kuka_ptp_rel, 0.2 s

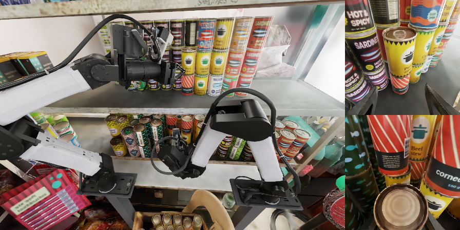R joints 82 120 45 39 71 34, 213 42 61, 97 12 -19, 13 -99 2, 53. L joints -58 62 74 -26 -14 -4, 224 38 415, 72 -66 -23, -68 -74 0, 65. Camera -245 5 570, 79 8 -60, 8 -100 -4

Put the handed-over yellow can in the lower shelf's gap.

R: PTP_REL {A1 -0.03, A2 -0.10, A3 -0.07, A4 -0.02, A5 -0.16, A6 -0.01}
R: GRIP(43.6)
L: PTP_REL {A1 0.15, A2 0.02, A3 0.04, A4 0.01, A5 0.33, A6 0.06}
L: GRIP(65.8)
